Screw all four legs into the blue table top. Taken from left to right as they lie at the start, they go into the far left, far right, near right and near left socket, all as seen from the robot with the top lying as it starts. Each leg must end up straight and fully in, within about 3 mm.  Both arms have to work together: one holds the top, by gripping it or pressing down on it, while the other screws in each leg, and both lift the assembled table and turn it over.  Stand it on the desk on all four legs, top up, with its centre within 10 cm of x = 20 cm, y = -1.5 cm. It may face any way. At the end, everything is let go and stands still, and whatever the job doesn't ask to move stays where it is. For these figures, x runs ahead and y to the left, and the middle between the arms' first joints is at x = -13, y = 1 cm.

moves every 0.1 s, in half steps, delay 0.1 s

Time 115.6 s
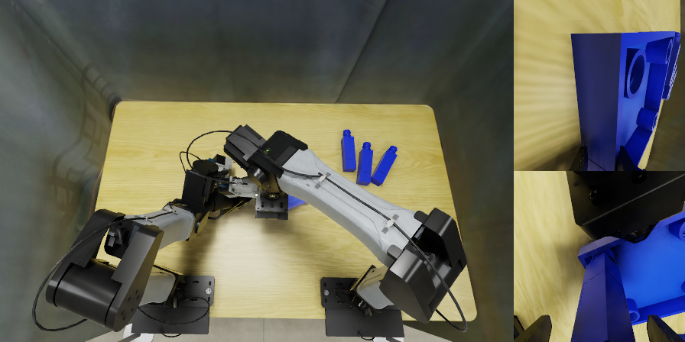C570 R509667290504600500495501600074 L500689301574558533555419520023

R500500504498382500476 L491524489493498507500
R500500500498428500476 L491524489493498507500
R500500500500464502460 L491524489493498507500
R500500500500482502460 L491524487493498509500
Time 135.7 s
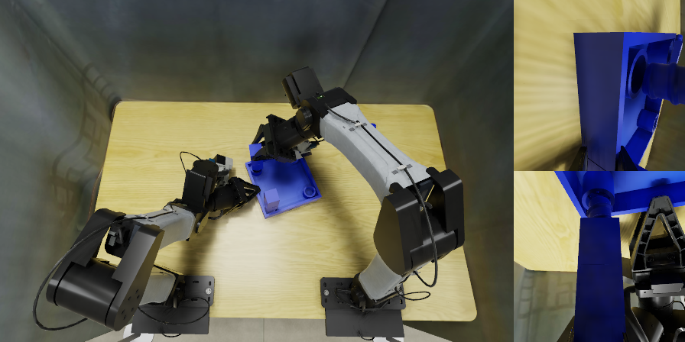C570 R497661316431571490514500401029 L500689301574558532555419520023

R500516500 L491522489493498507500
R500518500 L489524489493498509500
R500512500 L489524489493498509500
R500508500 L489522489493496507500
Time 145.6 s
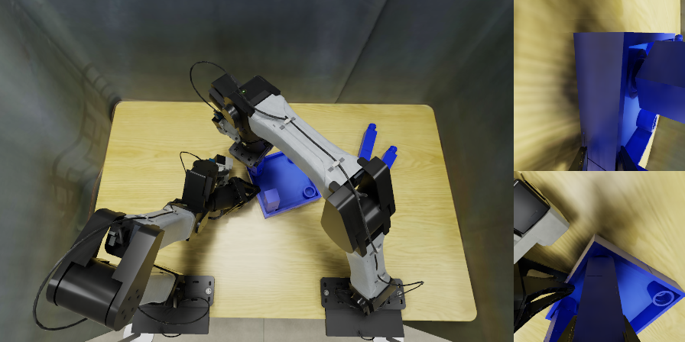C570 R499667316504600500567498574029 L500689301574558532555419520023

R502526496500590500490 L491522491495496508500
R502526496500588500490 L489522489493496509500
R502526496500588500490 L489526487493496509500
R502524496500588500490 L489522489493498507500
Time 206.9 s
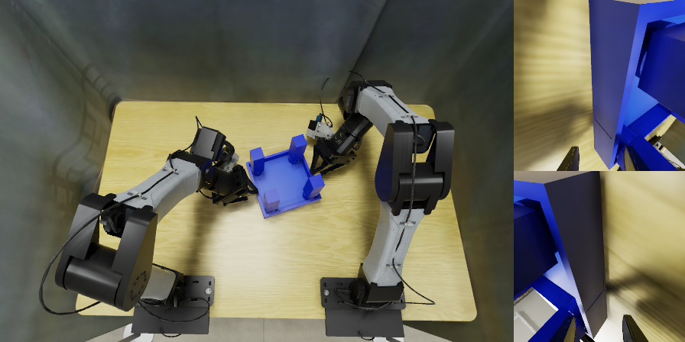C570 R540687313455578456579558521037 L497686298563578494576441527036

R493490505505490509500 L503490508
R493490505505490509500 L501492506
R493490505505490509500 L501492508
R491492505505492509500 L501492508
R491494505505492509500 L501492506
R494496503503496506500 L501492508
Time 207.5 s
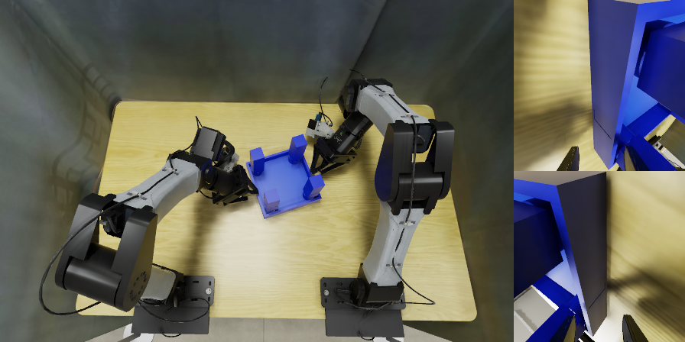C570 R540686313455578456578558524037 L497686298563578494576441527036

R494496503503496506500 L501492508
R494496501502498504500 L501492508
R494494501 L501492506
R494494501 L501492506
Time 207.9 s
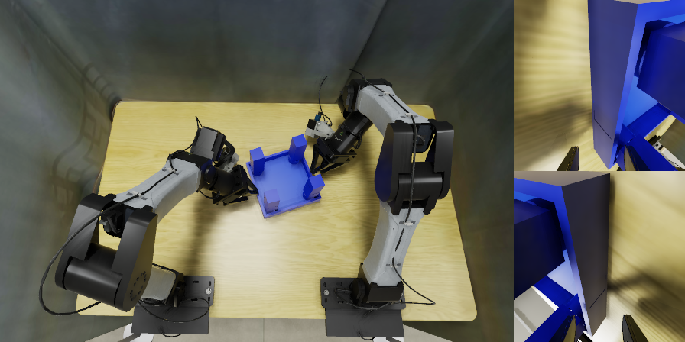C570 R540686314455578456577559525037 L497686298563577494576440527036

R494496503 L501492506
R494496501 L501492506
R494496501 L501494506
R494496501 L501494506
R494496501 L501494506
R494496501 L501494506
R494496501 L501494506
R494496501 L501494506
R496496502 L501496506
R496496502 L501496506
R496496502 L500498504
R496496502 L500498504
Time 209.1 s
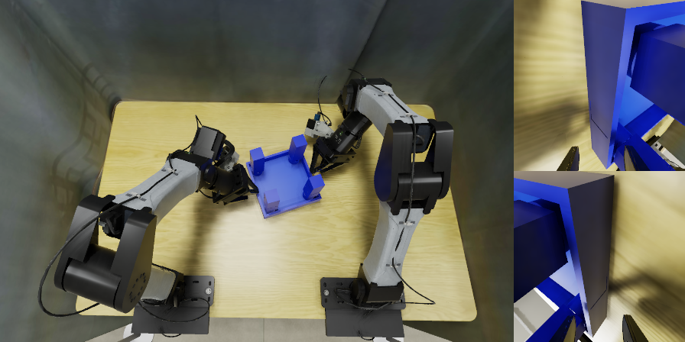C570 R539686314455578456577559526037 L497685298563577495575440527036

R496496502
R496498502
hold
hold
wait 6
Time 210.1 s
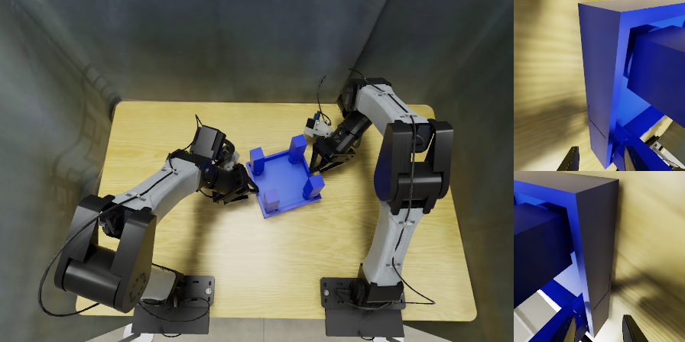C570 R539686314454577456576560526037 L497685298563577495575440527036

hold
R497506492502500502500 L506510497500502498500
R494512483 L512520497
R492514481 L509524491
R492512475 L508534479492502501500
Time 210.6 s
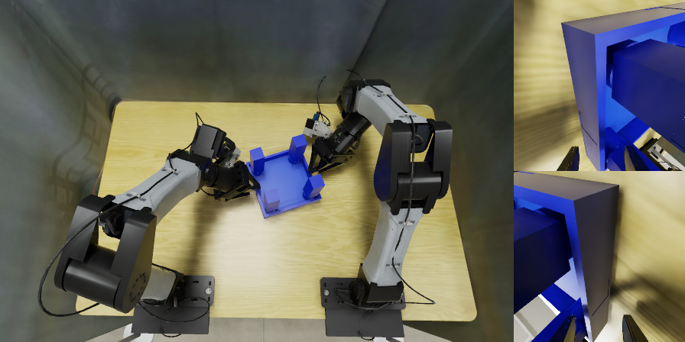C570 R538687314453577456575560526037 L499684301565576499574437523036

R492508479 L504540474490500503500
R494506477502502500500 L503546468487500505500
R494502479 L501550464485500505500
R498496484 L497546466485500505500
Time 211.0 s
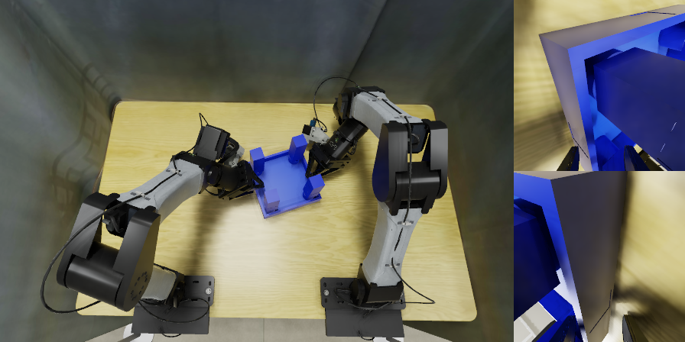C570 R537690311453576455574562526037 L501685302566575501573435520036

R497500486 L495544465483500506500
R497504486 L499544468485500507500
R497504486 L499540470485500507500
R499504486 L495538469485500507500
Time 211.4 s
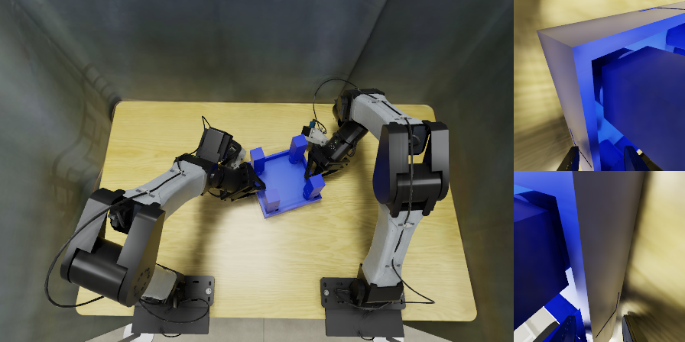C570 R536690310452576456574562526037 L502687302566575500573435521036

R503504486502500496494 L491536469487500507494
R503504488502500496494 L491534471487500507494
R505502488500500496488 L491532471487500505488
R505500488500500496488 L493532473487500505488
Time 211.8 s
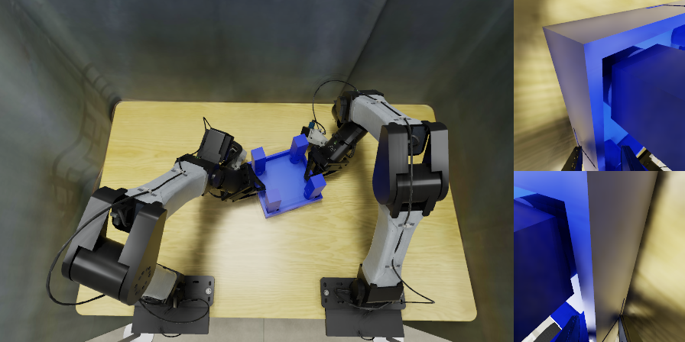C570 R536690310452576456574562527029 L502688301566575500573436522029

R501498490500502498488 L495528473487500505488
R497496490500504500488 L497526474490502503489
R497496488500502502494 L498524476490502501490
R495496487502500502494 L498522476490502501491
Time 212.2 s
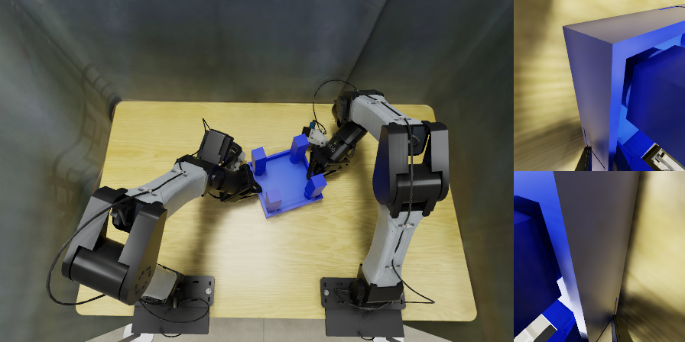C570 R536691310454577457576560526021 L501689301565576500574437524016

R495496487502500502494 L498524476492504501494
R497496488502500504504 L498522476492506501494
R497496488 L498524476492506501504
R495496487 L500522476492506501500
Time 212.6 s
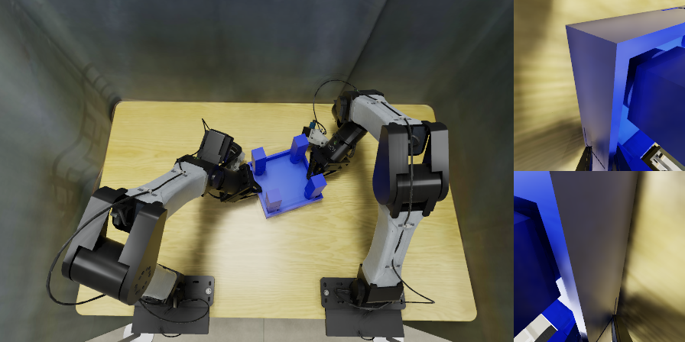C570 R536691310454577457576560526021 L501689301564576500574438525016

R497496488 L500522476492506501500
R497496488 L500522476492506501500
R497496488 L500522476492506501500
R497496488 L500522476492506501500
R497496488 L498522476494506499500
R495496489 L498522478494506501500
R495496491 L498522478494504501500
R495496491 L498522478494504501500
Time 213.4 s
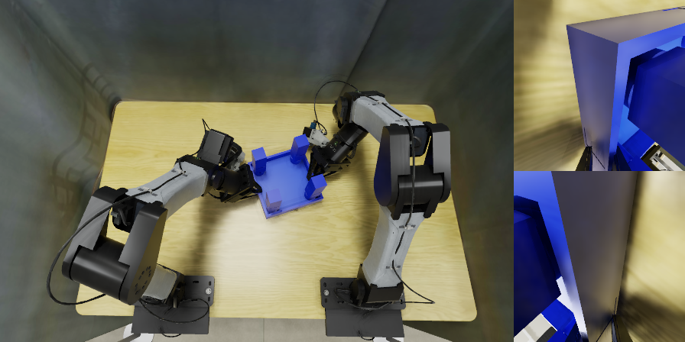C570 R537691310453578458576559525021 L501689301565576500574437525016

R495496491 L498522478494504501500
R495496491 L498522478494504501500
R495498491 L498522478494504501500
R495496491 L498522478494504501500
R495498493 L498522478494504501500
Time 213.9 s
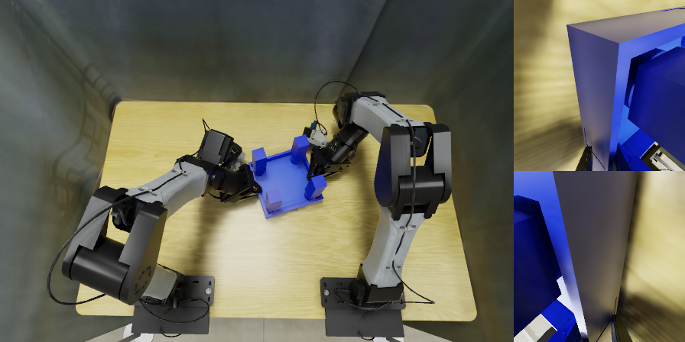C570 R537691310453578458576559525021 L501689301565576499574437525016

R495498493 L498522478494504501500
R494498495 L498522478494504501500
R495498493 L498522478494504501500
R494498495 L496522478494504501500
R495484493 L496508478494504501500
R494470495 L496494478494504503500
R492448499506498505500 L496472483500506504500
R492428503513498507500 L495450493508506505500
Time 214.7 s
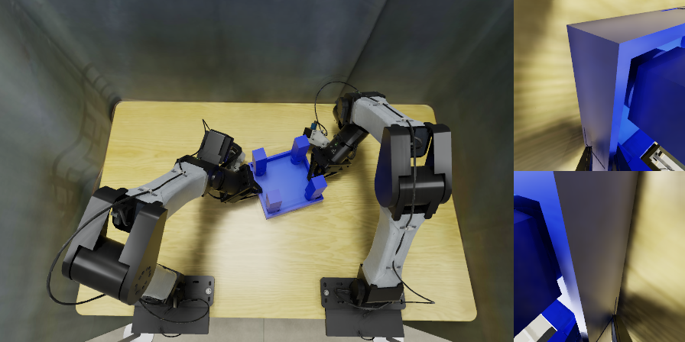C570 R537690309454577457577559525021 L501688299565576498574438525016

R488408523531504513500 L492428519527508509500
R487394535546508519500 L490414541545510512500
R484404539552510521500 L485422549553512515500
R482416538552512523500 L483434551557512516500
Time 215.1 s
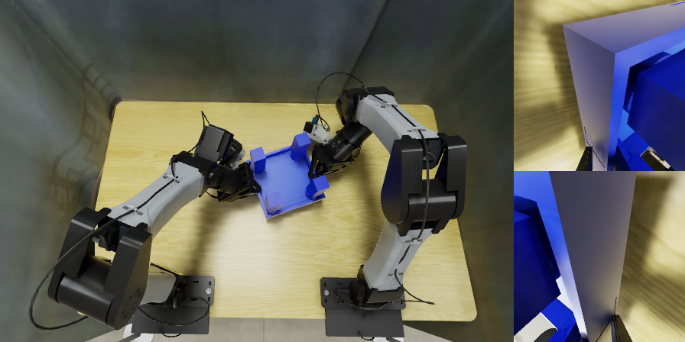C570 R536681310453582467576557533021 L501680300562578502577438518015

R481430534548512525500 L481444550557512516500
R481434532546512525500 L481448550557512516500
R481434532546512525500 L481448554559512516500
R479434530546512523500 L481450552559512516500
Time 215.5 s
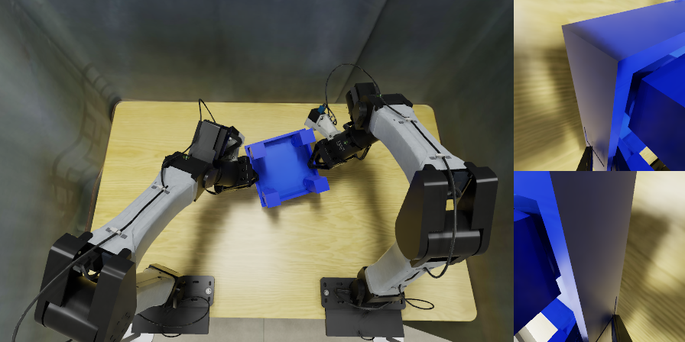C570 R534674315447584492574551545021 L499673306558579518581441499015

R479438528546510523500 L479452550559512516500
R480442524544510522500 L479456546557510516500
R478450520542508522500 L478464542555510513500
R478454520542508520500 L476468540555510513500
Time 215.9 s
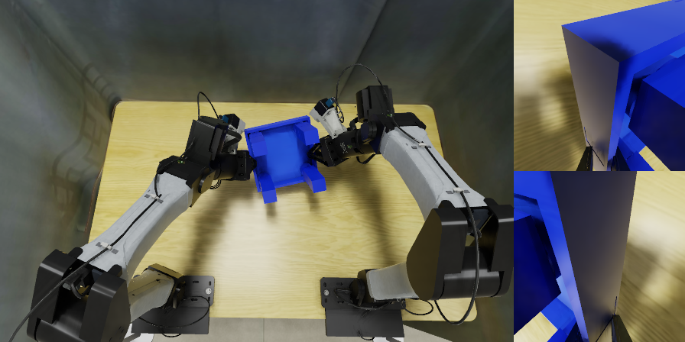C570 R533669321442580518574541554021 L497668314555575536583449478015

R476458520540508520500 L476470540555510513500
R474458520540506520500 L478470538553512511500
R472462517540506518500 L476474538553512511500
R472466515541506516500 L476476538553512511500
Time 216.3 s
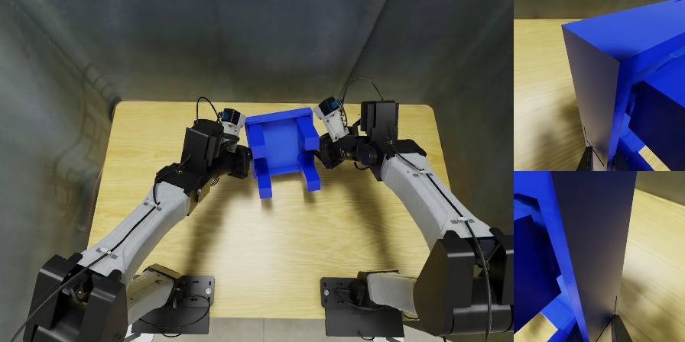C570 R532666326440569542575529560021 L496666321555565553583461461015

R472472515539504516500 L476482536551510511500
R472478515539504514500 L478486536551510511500
R475488514537504514500 L480496536549510509500
R475496512535504511500 L481502534547510509500
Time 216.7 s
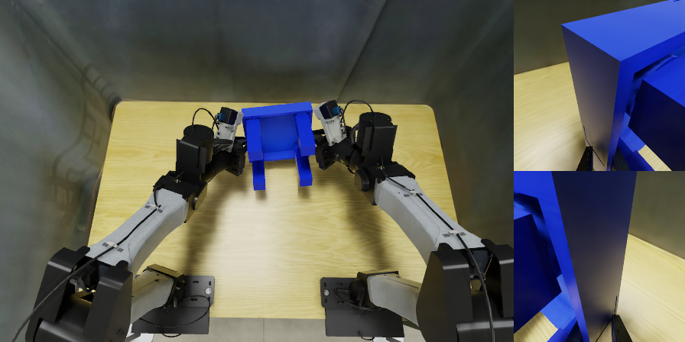C570 R530664331441551562577513562021 L494664328556549567582476448015

R475504514533502511500 L481510534545510508500
R471516513531500511500 L479518534543508508500
R469536513529500511500 L479536532541508508500
R469550513529500509500 L477550532539508508500
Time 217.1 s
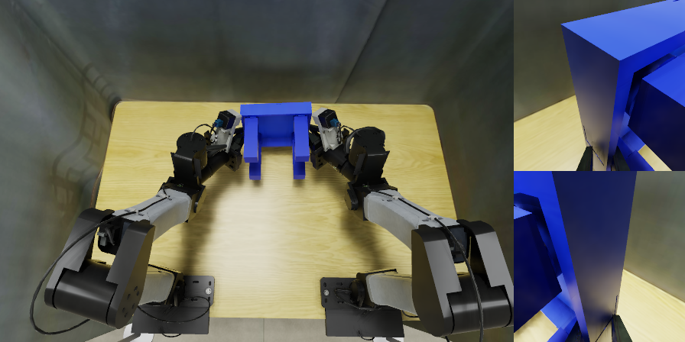C570 R530663336445530578581495559021 L493664334560528575579493439015

R474560503511496509500 L482558520523506508500
R476560496497494508500 L485558507507502507500
R478540494495492510500 L488538503505500507500
R478526496497492510500 L487522505507498507500
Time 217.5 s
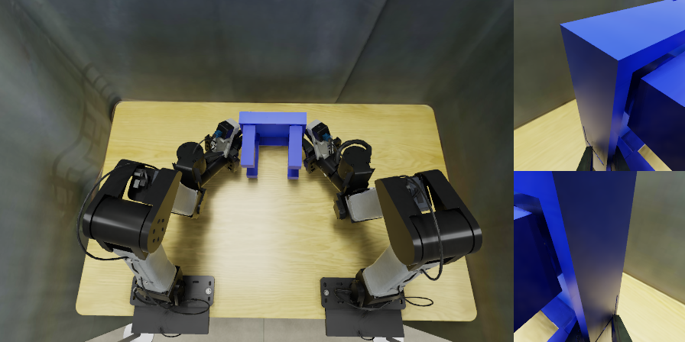C570 R528673337447522582582489556021 L492674337563520575577500436015

R480520496495492510500 L489518505505498507500
R480524494493492507500 L490522503503498506500
R481522492493490507500 L490520503501498506500
R481520492493490507500 L488520503499498506500
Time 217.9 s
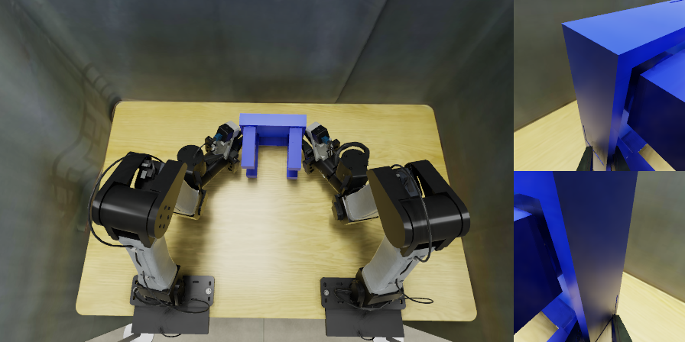C570 R528674338447519583583489555021 L492675338563517576576503436015

R479518492491490505516 L488520501497498506522
R479516492491490505516 L490520501495498506522
R486512497493494505509 L488514503496496504512
R498510502493500505500 L485506505498494502500
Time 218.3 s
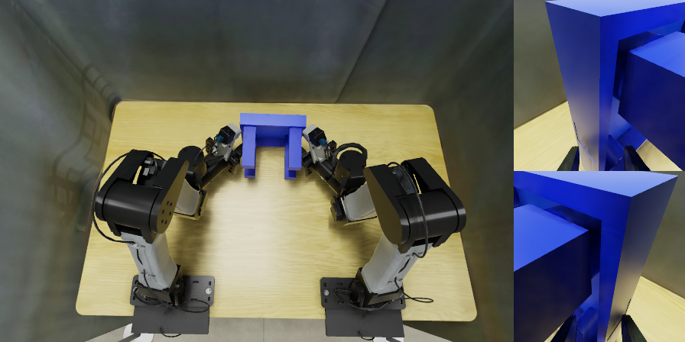C570 R526675336443519579579490560036 L492677337564518575575505434036

R502510504493502505500 L485506507498494500500
R501510506493504505500 L485506507496494500500
R511508491493504505500 L475502494496494500500
R522504476493504505500 L464496478498494500500
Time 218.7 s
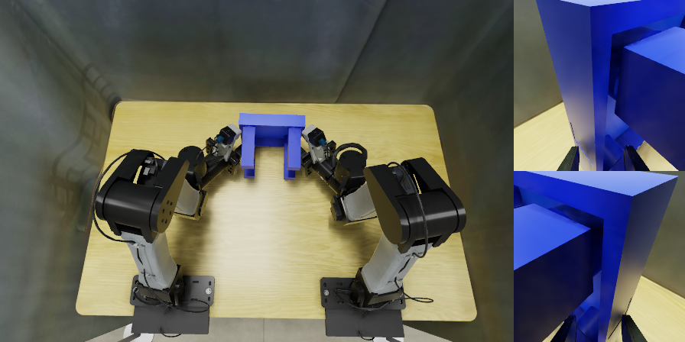C570 R525676336442520579579490561036 L492677337564518574575505434036

R533496473494494503505 L456492474498504502505
R538476486500486502505 L456476480502512504505
R536464503504474498505 L464468495503526506505
R524466506504464496500 L476468498505538507500
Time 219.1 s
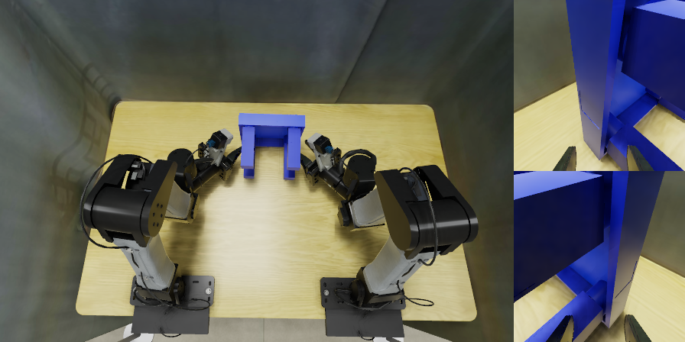C570 R529678329437526573574494567041 L486679333567524571572502431041

R514458519508456497500 L487462511509546507500
R509444529517454496500 L492450519515548508500
R509442531518452496506 L494446520519550508507
R511444531521452494506 L492444521524550506507
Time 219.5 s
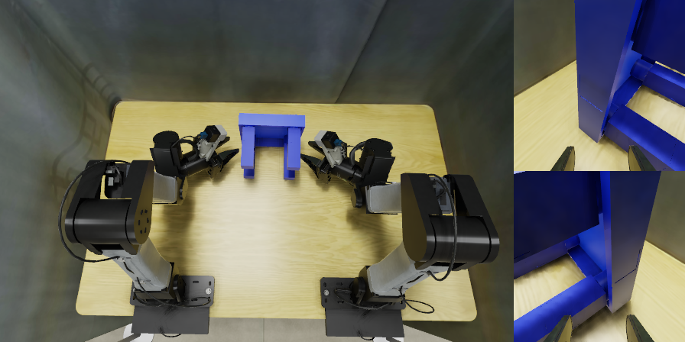C570 R531679328422532554557499582044 L484681332580531551555496417044

R515444534525452494506 L490444523527550507505
R516444538529452493500 L487446527529550507500
R518454540531452493500 L487456529531550507500
R518468542533452491500 L485466531535550507500
